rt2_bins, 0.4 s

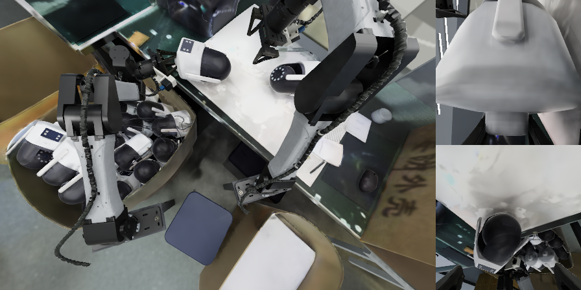R 426 -271 197, 20 27 -94, -98 6 -19, 93. L 541 -35 66, 19 -98 4, -6 -5 -100, 40. Camera 56 -6 558, 23 -18 -96, -26 -96 12

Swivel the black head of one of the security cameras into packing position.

0 142 133 82 142 163 88 0 122 125 103 129 147 123 187
